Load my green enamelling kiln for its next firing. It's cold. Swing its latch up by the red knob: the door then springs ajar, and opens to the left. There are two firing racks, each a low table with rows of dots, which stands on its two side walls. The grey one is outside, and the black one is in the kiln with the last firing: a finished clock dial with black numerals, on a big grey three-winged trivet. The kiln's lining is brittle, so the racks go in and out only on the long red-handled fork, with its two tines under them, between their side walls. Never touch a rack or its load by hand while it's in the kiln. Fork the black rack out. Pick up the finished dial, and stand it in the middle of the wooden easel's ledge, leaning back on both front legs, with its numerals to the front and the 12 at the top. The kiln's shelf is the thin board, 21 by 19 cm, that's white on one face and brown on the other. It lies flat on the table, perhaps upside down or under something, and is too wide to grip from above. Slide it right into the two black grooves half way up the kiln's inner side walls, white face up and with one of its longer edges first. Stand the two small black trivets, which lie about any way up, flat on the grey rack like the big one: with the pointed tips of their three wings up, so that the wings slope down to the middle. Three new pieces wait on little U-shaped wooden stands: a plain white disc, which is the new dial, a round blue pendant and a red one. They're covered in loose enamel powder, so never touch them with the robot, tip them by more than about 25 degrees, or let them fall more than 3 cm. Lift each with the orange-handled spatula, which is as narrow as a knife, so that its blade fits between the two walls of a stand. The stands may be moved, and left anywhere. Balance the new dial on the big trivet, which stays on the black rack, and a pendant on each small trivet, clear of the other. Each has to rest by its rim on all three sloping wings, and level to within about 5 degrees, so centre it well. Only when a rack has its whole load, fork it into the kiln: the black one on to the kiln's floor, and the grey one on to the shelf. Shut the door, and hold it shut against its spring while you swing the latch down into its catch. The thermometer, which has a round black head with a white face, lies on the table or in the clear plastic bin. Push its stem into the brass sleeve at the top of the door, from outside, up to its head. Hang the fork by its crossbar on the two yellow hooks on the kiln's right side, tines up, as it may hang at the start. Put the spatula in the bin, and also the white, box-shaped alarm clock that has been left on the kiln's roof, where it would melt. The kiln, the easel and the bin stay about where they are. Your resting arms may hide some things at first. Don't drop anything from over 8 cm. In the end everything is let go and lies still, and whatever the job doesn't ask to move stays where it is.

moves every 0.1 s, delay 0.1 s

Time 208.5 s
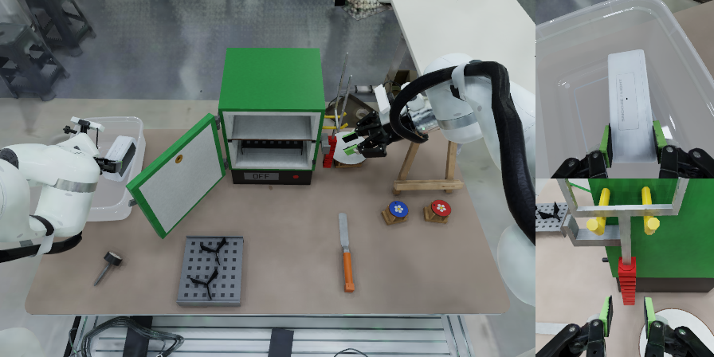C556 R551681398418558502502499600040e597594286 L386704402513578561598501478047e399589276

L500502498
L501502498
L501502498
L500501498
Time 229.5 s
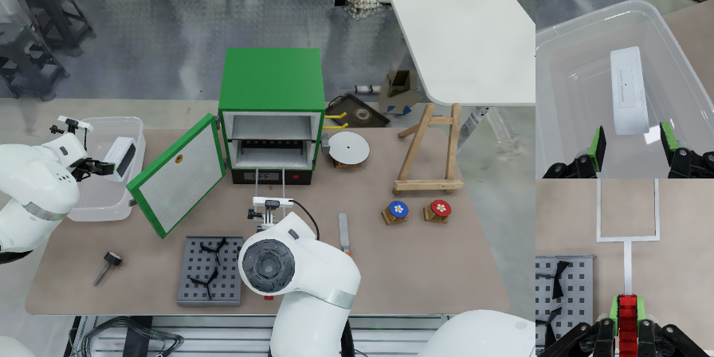C556 R501690327500591542600500498021e592588236 L384695395512579560597502477065e387587262

hold
hold
hold
hold
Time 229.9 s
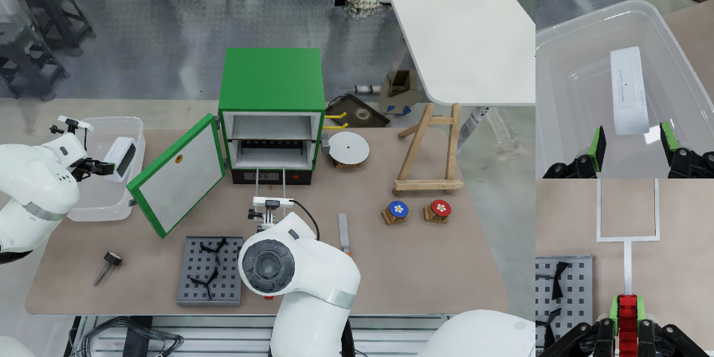C556 R501690328501590543600500498021e591588237 L384695395512579560597502477065e387587262

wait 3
R500501507
R500501513
R500501524
R499501530
R499500535
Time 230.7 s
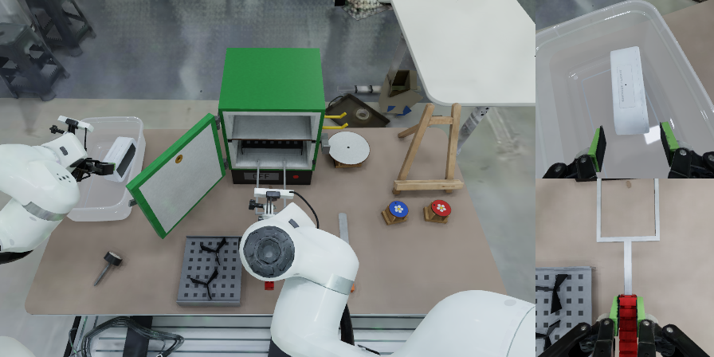C556 R502690336501590543600500498021e590588243 L384695395512579560597502477065e387587262

R499500536
R499500527
R499500526
R499500529
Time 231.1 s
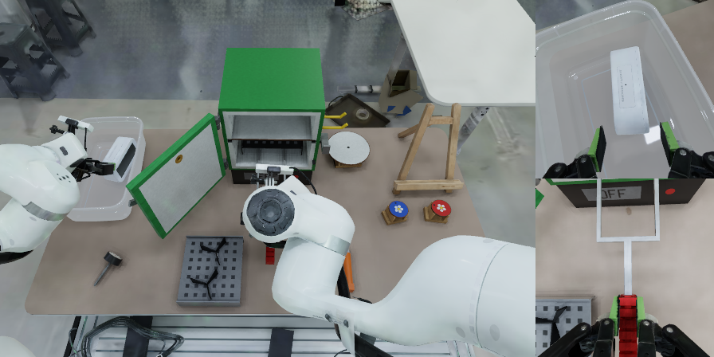C556 R501691349501591542600500498021e589588256 L384695395512579560597502477065e387587262

R500499530
R500501530
R500500529
R500499527
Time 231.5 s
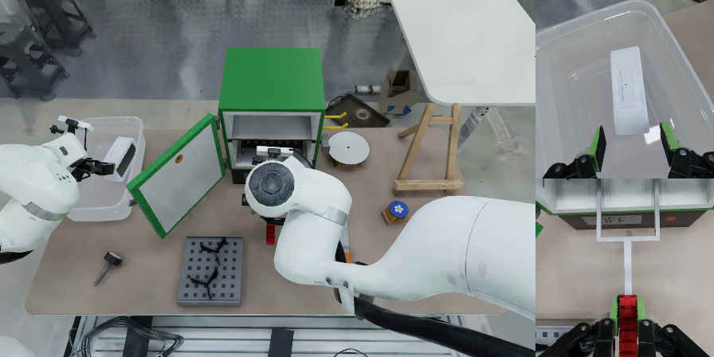C556 R502690362501590543600500498021e590589267 L384695395512579560597502477065e387587262

R500500528
R499500527
R499500525
R499501521
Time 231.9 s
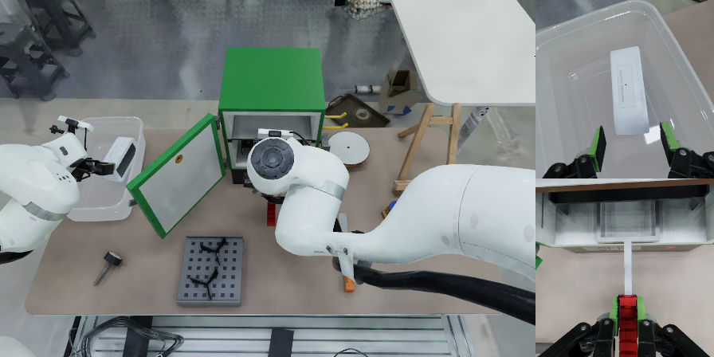C556 R502691375500590543600501498021e590591277 L384695395512579560597502477065e387587262

R499498511
R499494506
R499492501
R500492498
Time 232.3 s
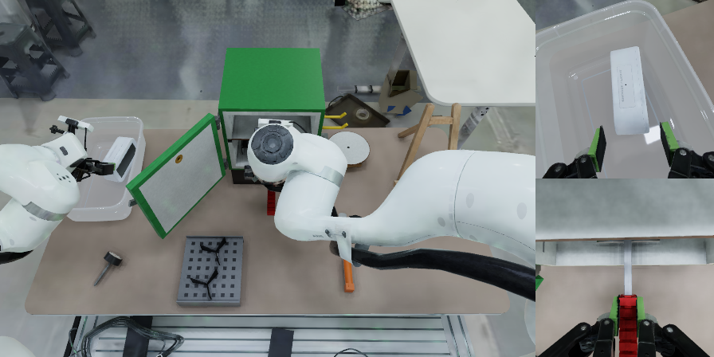C556 R502689379501590543600500498021e591592280 L384695395512579560597502477065e387587262

R500491496
R500490495
R500494489
R500497482
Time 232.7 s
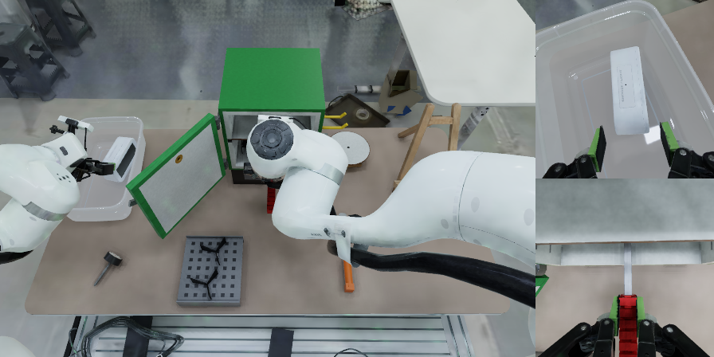C556 R502686377501590543600500498021e590591277 L384695395512579560597502477065e387587262

R501499473
R500499469
R500499466
R500499464
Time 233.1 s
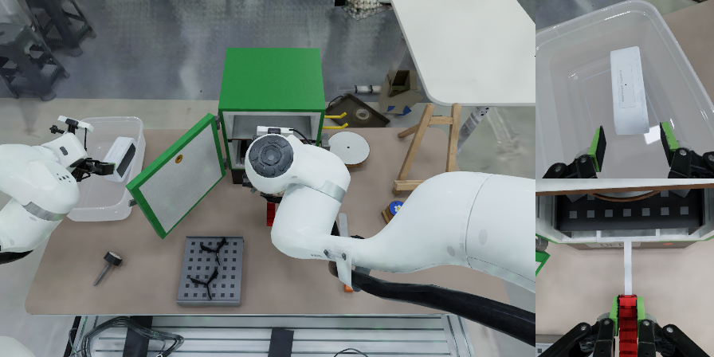C556 R502686365501591542600500498021e590589268 L384695395512579560597502477065e387587262

R500499474
R501499474
R500500471
R500499473
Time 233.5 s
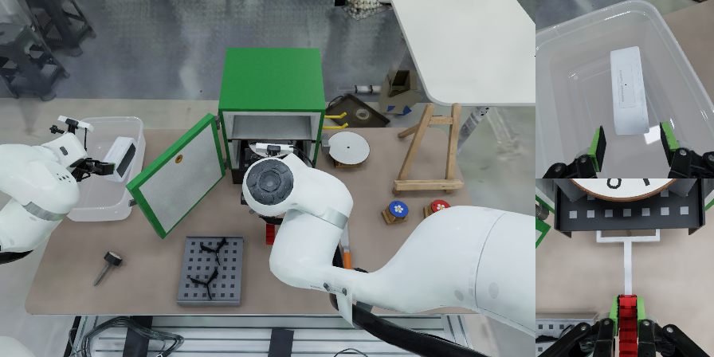C556 R502686354501591542600500498021e589588257 L384695395512579560597502477065e387587262

R500497471
R501499471
R501500474
R501498473
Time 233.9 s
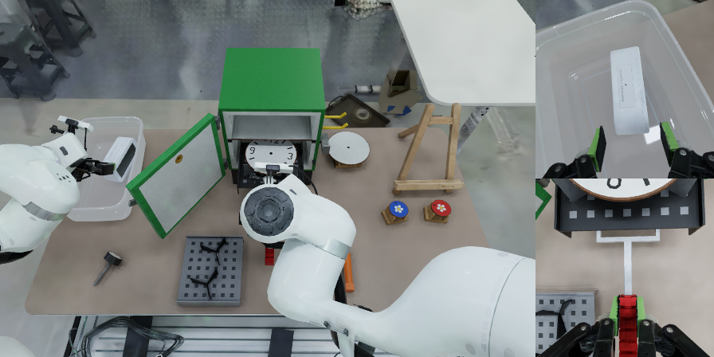C556 R501686342501590543600500498021e590588247 L384695395512579560597502477065e387587262

R501498476
R501500474
R501498478
R502498484
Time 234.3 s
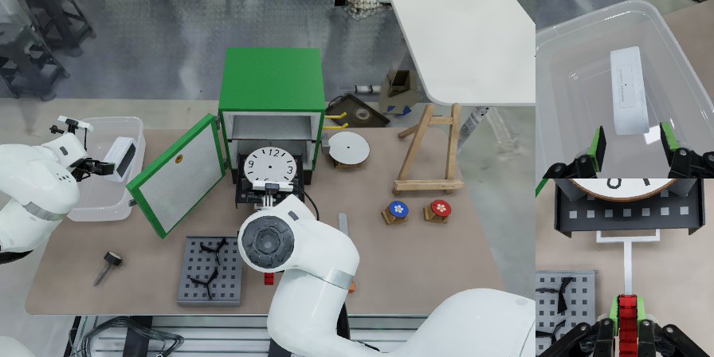C556 R501686332501590543600500498021e592588238 L384695395512579560597502477065e387587262

R502499487
R501499489
R501499490
R501498494
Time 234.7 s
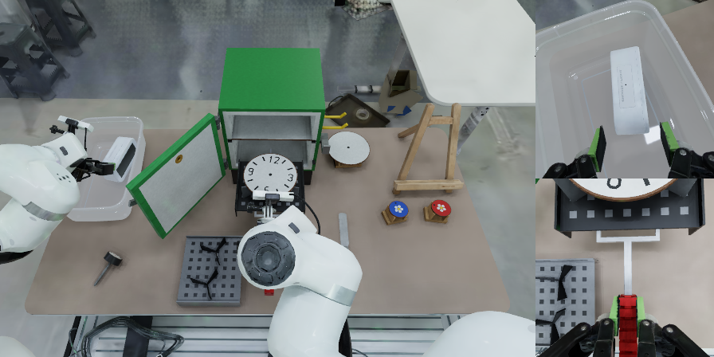C556 R501686328501590543600500498021e593589235 L384695395512579560597502477065e387587262

R501498494
R501498493
R501499491
R501499493
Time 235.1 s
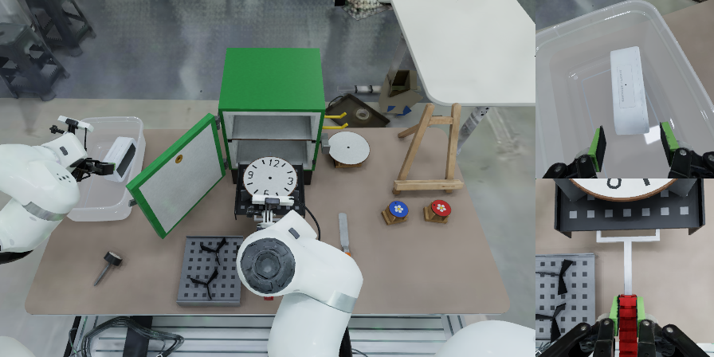C556 R501686325501590543600500498021e593589233 L384695395512579560597502477065e387587262

R501499496
R501498499
hold
R501498500
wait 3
